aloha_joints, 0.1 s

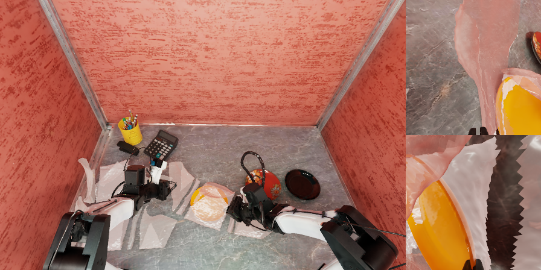R joints 36 94 35 10 -20 71, 268 -43 23, 30 62 -72, -33 -64 -69, 3. L joints -4 90 36 11 41 -8, 349 169 80, 50 -69 -52, -43 -72 54, 4. Camera -64 66 870, 65 -1 -76, 0 -100 2
[-0.071, 1.564, 0.627, 0.186, 0.713, -0.142, 0.04, 0.637, 1.639, 0.617, 0.172, -0.350, 1.234, 0.04]

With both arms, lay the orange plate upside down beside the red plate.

[-0.071, 1.564, 0.627, 0.186, 0.713, -0.142, 0.00, 0.636, 1.614, 0.613, 0.161, -0.354, 1.233, 0.00]
